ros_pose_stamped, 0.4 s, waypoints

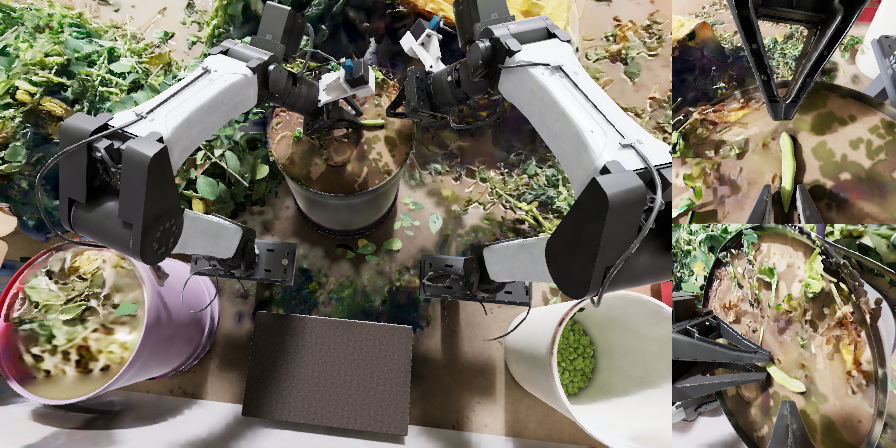R 257 -39 357, 3 68 -73, 26 -71 -65, 1. L 252 24 333, 5 -78 -63, -100 -6 -1, 20. Camera -83 -1 923, 23 7 -97, 9 -99 -5
right_pose: {position: {x: 0.2566, y: -0.0386, z: 0.3571}, orientation: {x: -0.923, y: -0.116, z: -0.064, w: 0.361}}
right_gripper: {position: 0.0012}
left_pose: {position: {x: 0.2520, y: 0.0240, z: 0.3331}, orientation: {x: 0.656, y: -0.619, z: 0.316, w: 0.295}}
left_gripper: {position: 0.0198}

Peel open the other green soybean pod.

right_pose: {position: {x: 0.2564, y: -0.0331, z: 0.3540}, orientation: {x: -0.925, y: -0.111, z: -0.066, w: 0.359}}
right_gripper: {position: 0.0018}
left_pose: {position: {x: 0.2509, y: 0.0237, z: 0.3293}, orientation: {x: 0.657, y: -0.617, z: 0.314, w: 0.298}}
left_gripper: {position: 0.0192}
